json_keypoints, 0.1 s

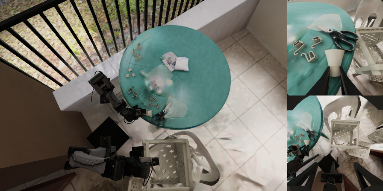R 275 -268 314, 44 3 -90, 3 -100 -2, 92. L 301 20 23, 83 -5 -56, -7 -100 -1, 24. Camera 279 -166 1180, 2 27 -96, 100 -7 0
{"right": {"points": [221.3, -271.8, 421.5, 272.9, -212.3, 315.0, 276.1, -324.2, 312.9]}, "left": {"points": [201.7, 26.1, 90.0, 299.4, -2.0, 22.5, 302.5, 41.6, 23.1]}}

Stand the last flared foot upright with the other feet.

{"right": {"points": [221.1, -271.7, 421.6, 272.9, -212.2, 315.2, 276.0, -324.1, 313.1]}, "left": {"points": [208.9, 30.0, 166.9, 299.4, 13.6, 89.3, 302.0, 33.3, 90.7]}}
